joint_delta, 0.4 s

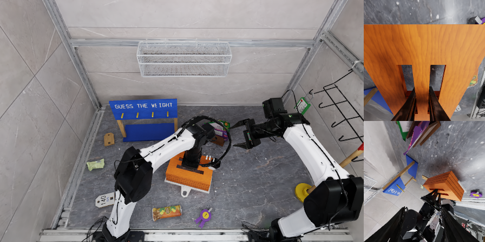R joints 6 89 83 -59 -42 76, 339 -157 242, 25 70 -67, -79 -26 -56, 64. L joints -47 118 104 -78 0 59, 272 17 116, 0 1 -100, -96 27 1, 20. Camera -121 65 891, 64 -1 -77, -1 -100 1

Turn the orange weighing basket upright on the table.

R500500500500500500501 L501490497504502498480
